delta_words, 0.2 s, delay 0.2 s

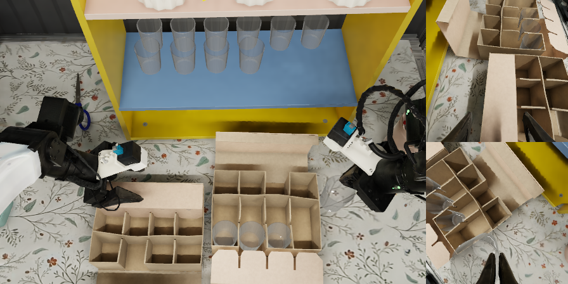R 238 683 277, -40 87 28, 63 3 78, 5. L -147 747 295, 75 66 1, 4 -3 -100, 57. Camera 869, 0 89 46, 100 0 0

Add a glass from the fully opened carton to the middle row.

R right 64 down 31 away 75 tipaway 5 cw 28 tipright 1 close 5 L left 4 down 23 near 2 tipaway 1 cw 3 close 1
